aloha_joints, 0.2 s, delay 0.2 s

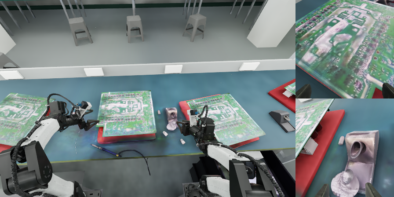R joints -3 74 22 23 -31 7, 340 -243 104, 78 47 -42, 33 -87 -36, 43. L joints 15 94 62 -30 55 56, 382 268 155, 47 -73 -50, -84 -55 0, 87. Camera -62 -18 830, 64 -4 -77, -6 -100 0
[0.261, 1.633, 1.091, -0.528, 0.967, 0.979, 0.93, -0.056, 1.298, 0.385, 0.396, -0.536, 0.120, 0.46]

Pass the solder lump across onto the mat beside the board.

[0.261, 1.633, 1.091, -0.528, 0.967, 0.979, 0.94, -0.044, 1.321, 0.373, 0.424, -0.516, 0.113, 0.46]
